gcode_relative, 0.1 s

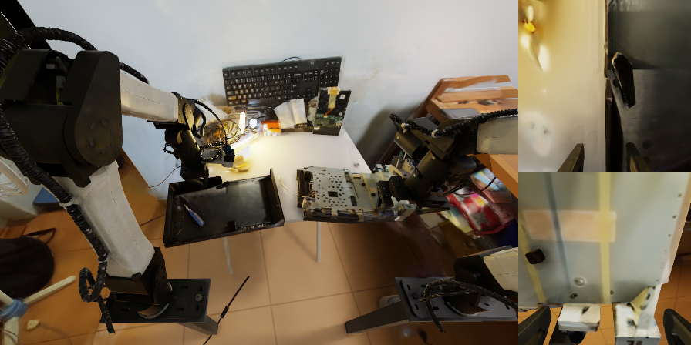R 193 -264 55, -1 0 -100, -9 -100 1, 94. L 315 263 32, 1 -13 -99, -98 -18 2, 34. Camera -90 91 529, 65 1 -76, 0 -100 -1

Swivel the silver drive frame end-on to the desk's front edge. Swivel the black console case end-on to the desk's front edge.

T1 G91 G1 X-1.3 Y0.3 Z-0.4 A-0.1 B0.3 C0.2 S94.0
T2 G91 G1 X0.4 Y-0.1 Z-0.3 A0.0 B0.0 C0.0 S33.0
